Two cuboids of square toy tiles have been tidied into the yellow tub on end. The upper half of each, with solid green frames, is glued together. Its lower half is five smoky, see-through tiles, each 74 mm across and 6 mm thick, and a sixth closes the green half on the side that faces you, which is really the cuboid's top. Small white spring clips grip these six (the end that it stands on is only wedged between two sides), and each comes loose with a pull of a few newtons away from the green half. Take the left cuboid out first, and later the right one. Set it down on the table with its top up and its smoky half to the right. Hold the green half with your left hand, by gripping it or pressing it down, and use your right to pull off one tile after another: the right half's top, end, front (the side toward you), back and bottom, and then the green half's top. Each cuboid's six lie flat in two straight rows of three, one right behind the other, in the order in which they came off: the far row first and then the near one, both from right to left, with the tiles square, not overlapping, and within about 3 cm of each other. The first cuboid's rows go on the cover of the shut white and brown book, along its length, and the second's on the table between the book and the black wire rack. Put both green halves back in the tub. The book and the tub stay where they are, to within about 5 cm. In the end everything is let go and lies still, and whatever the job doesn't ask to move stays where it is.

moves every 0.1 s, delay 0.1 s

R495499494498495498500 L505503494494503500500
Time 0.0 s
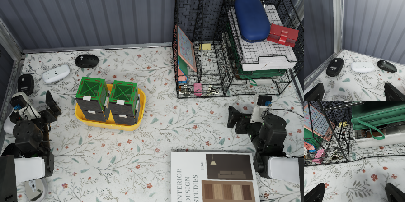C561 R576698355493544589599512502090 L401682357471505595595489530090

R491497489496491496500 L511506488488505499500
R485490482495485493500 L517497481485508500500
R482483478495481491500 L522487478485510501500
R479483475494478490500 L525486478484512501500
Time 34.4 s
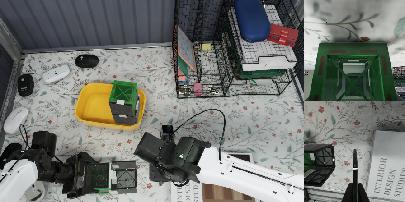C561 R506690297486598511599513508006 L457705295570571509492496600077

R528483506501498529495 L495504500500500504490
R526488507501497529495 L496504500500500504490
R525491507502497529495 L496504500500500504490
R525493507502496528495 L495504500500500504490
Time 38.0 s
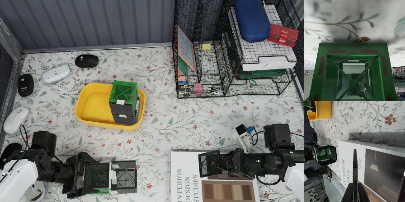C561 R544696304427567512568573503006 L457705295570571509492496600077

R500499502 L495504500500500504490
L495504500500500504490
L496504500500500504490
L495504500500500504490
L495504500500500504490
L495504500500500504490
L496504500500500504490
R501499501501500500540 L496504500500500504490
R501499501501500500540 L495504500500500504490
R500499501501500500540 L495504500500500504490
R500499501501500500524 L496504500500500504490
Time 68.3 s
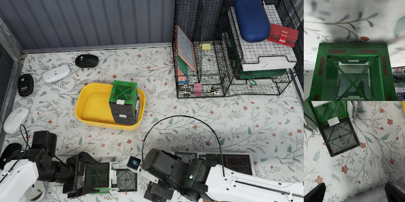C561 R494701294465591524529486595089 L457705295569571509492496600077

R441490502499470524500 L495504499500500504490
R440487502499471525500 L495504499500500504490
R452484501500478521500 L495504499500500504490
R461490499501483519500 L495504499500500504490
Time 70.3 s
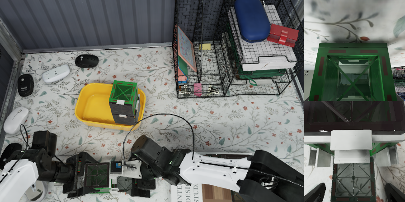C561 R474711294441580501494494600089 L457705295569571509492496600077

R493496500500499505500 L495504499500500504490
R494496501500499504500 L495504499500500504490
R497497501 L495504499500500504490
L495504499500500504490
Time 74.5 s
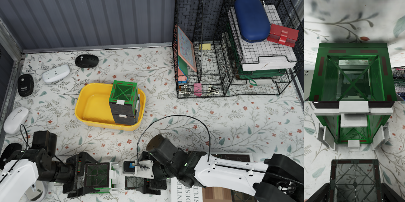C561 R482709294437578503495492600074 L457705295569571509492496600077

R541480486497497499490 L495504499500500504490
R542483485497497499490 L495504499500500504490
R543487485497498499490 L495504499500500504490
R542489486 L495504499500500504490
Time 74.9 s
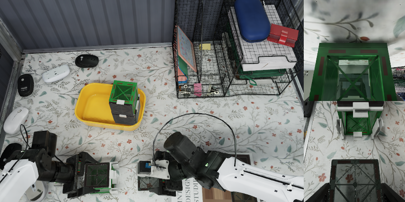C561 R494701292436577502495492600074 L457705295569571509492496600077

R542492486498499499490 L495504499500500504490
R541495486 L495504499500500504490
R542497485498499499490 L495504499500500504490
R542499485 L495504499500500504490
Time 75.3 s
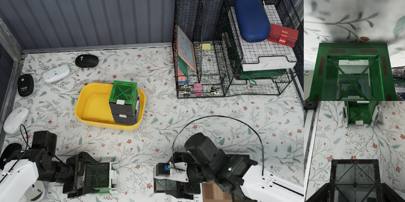C561 R506698290437577504497492600074 L457705295569571509492496600077

R542500485497499499490 L495504499500500504490
R542501484497498499490 L495504499500500504490
R542502482497497499490 L495504499500500504490
R543502480497496499490 L495504499500500504490
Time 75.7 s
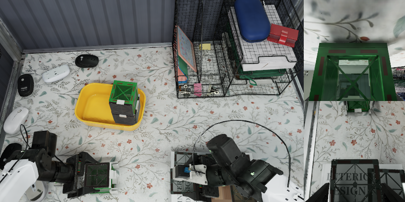C561 R519697289438578508501491600074 L457705295569571509492496600077

R543503478496495499490 L495504499500500504490
R541504476496495500490 L495504499500500504490
R528504476495494500490 L495504499500500504490
R523504476495493501490 L495504499500500504490
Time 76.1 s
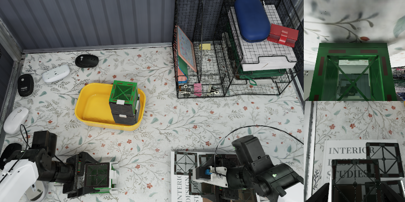C561 R533698288440579511504490599074 L457705295569571509492496600077

R520503478496493502490 L495504499500500504490
R521503482496495503490 L495504499500500504490
R514502482497495503490 L495504499500500504490
R506505481497494504490 L495504499500500504490
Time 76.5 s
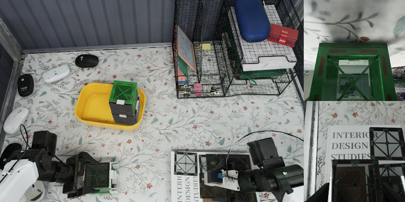C561 R540699286441580510503490599074 L457705295569571509492496600077

R502507483496495504490 L495504499500500504490
R501508486496497504490 L495504499500500504490
R500506490497498504490 L495504499500500504490
R499503491497498504490 L495504499500500504490
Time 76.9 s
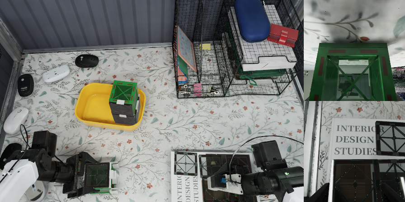C561 R542702284440580508500490600074 L457705295569571509492496600077

R498504491497498504490 L495504499500500504490
R498504492497499504490 L495504499500500504490
R498505491496499504490 L495504499500500504490
R497502492497500504490 L495504499500500504490
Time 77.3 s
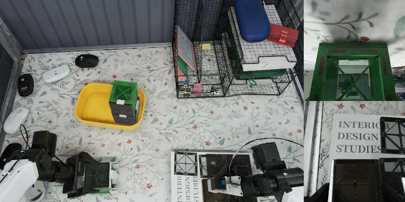C561 R542704283441580507499491600074 L457705295569571509492496600077

R497500493497500504490 L495504499500500504490
R497499493497500504490 L495504499500500504490
R498499493496500503490 L495504499500500504490
R498499493497500503490 L495504499500500504490
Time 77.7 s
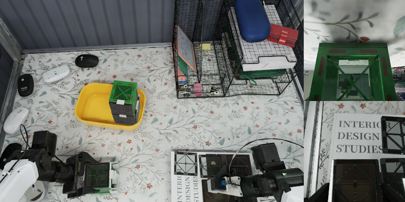C561 R542705283440580506499491600074 L457705295569571509492496600077

R498499493497500503490 L495504499500500504490
R498499493497500503490 L495504499500500504490
R499499495497500502490 L495504499500500504490
R499499496 L495504499500500504490
R500499497 L495504499500500504490
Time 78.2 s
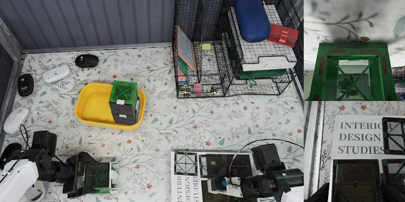C561 R542705282438578505499493600074 L457705295569571509492496600077

R500499498 L495504499500500504490
L495504499500500504490
L495504499500500504490
L495504499500500504490
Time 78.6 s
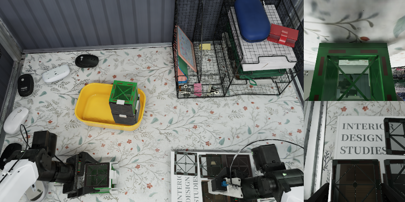C561 R542705281438578504499494600074 L457705295569571509492496600077

L495504499500500504490
L495504499500500504490
R500499501501500500514 L495504499500500504490
R500499501501500500509 L495504499500500504490
R500499501501500500505 L495504499500500504490
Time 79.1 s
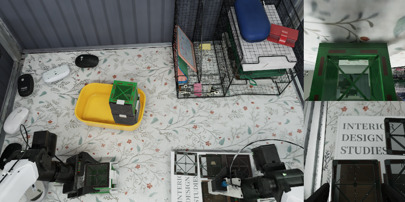C561 R542705281438578504499494600080 L457705295569571509492496600077

L495504499500500504490
L495504499500500504490
L495504499500500504490
L495504499500500504490
R500494504506500501500 L495504499500500504490
R499489507512500501500 L495504499500500504490
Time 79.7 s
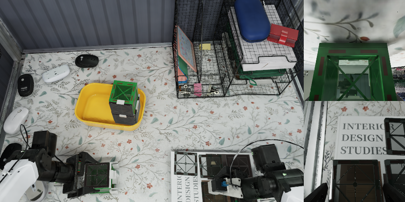C561 R542705281438578504499494600082 L457705295569571509492496600077

R492481507511500501507 L495504499500500504490
R485476505506499500507 L495504499500500504490
R473479505500500500505 L495504499500500504490
R467484508498502498500 L495504499500500504490
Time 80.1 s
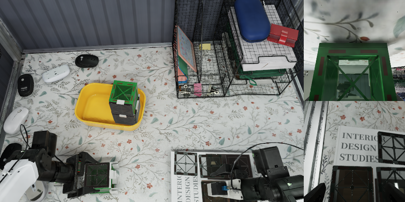C561 R538698282435576510495483598088 L457705295569571509492496600077

R462490512498505498500 L495504499500500504490
R460490518499508498500 L495504499500500504490
R458488523501510499500 L495504499500500504490
R456485525503510500500 L495504499500500504490
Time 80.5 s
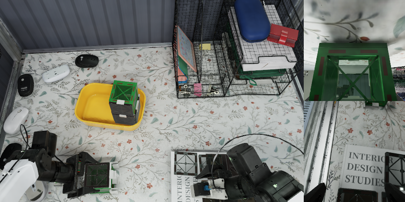C561 R528696279437577502489488599089 L457705295569571509491496600077

R454483525504509501500 L495504499500500504490
R452483524505508502500 L495504499500500504490
R451482523505508502500 L495504499500500504490
R451482522505507503500 L495504499500500504490
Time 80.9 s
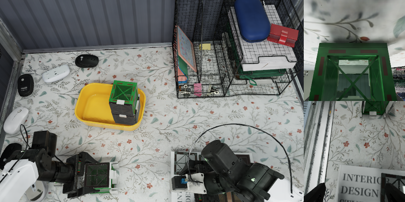C561 R516694281440580500491492599089 L457705295569571509491496600077

R451482521504507503500 L495504499500500504490
R450482520504506503500 L495504499500500504490
R450483518504505503500 L495504499500500504490
R449483517504505503500 L495504499500500504490
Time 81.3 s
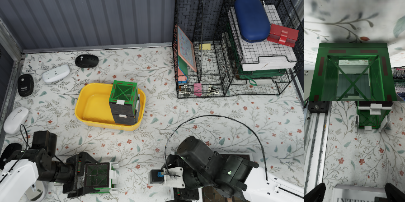C561 R501691285441581501492493599089 L457705295569571509491496600077

R450484515504504503500 L495504499500500504490
R450484515503504503500 L495504499500500504490
R450484514503504503500 L495504499500500504490
R450485513503504502500 L495504499500500504490
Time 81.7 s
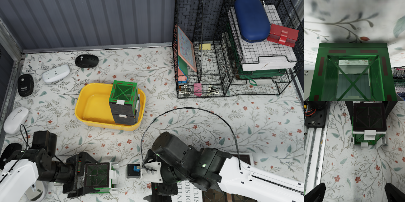C561 R487688287441581500492494599089 L457705295569571509491496600077

R451486512503504502500 L495504499500500504490
R453488511502503501500 L495504499500500504490
R455491510501503500500 L495504499500500504490
R455492509501503499500 L495504499500500504490
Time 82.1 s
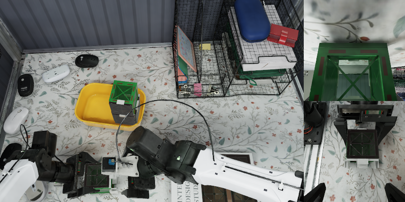C561 R472683290440580500492493599089 L457705295569571509491496600077

R456493507501503499500 L495504499500500504490
R459495506501503499500 L495504499500500504490
R470498505501503499500 L495504499500500504490
R478507505501503499500 L495504499500500504490
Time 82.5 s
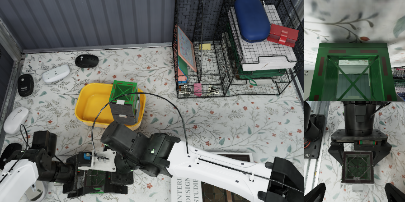C561 R459680291440580499491494599089 L457705295569571509491496600077

R484514504501503499500 L495504499500500504490
R485517504502503500500 L495504499500500504490
R484515504503503501500 L495504499500500504490
R484508505503502502500 L495504499500500504490
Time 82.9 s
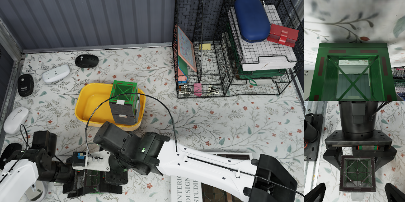C561 R456684292443582498492497600089 L457705295569571509491496600077

R486507505504502503500 L495504499500500504490
R487508505504502503500 L495504499500500504490
R487508505504502504500 L495504499500500504490
R489511504503502503500 L495504499500500504490
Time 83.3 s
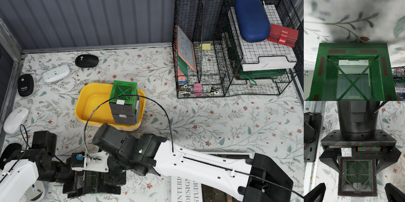C561 R455686292443582498492496600089 L457705295569571509491496600077

R491516504503502502500 L495504499500500504490
R491515503503502501500 L495504499500500504490
R491512504503502501500 L495504499500500504490
R491508504503502502500 L495504499500500504490
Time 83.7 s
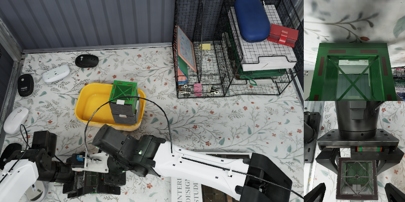C561 R455688292442582498492496600089 L457705295569571509491496600077

R491506504503502502500 L495504499500500504490
R492506503503502502500 L495504499500500504490
R492506503503502502500 L495504499500500504490
R493506503503502501500 L495504499500500504490
